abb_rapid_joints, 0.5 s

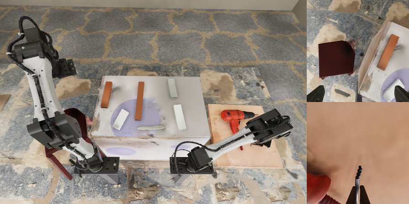R joints -71 151 106 -47 -3 -39, 163 -658 21, 4 5 -100, -53 -85 -7, 5. L joints 23 88 108 -83 0 0, 306 358 457, 43 18 -89, 39 -92 0, 94. Camera -186 -30 1007, 55 -1 -84, 0 -100 2
T_ROB_R: MoveAbsJ [-70.6,151.4,106.2,-47.2,-3.1,-38.6], vmax, fine, tool0;
T_ROB_R: g_MoveTo 5.0;
T_ROB_L: MoveAbsJ [22.5,87.9,108.2,-82.8,-0.2,-0.3], vmax, fine, tool0;
T_ROB_L: g_MoveTo 94.0;

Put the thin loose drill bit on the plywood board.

T_ROB_R: MoveAbsJ [-70.5,154.3,105.9,-44.6,-2.9,-38.5], vmax, fine, tool0;
T_ROB_R: g_MoveTo 27.7;
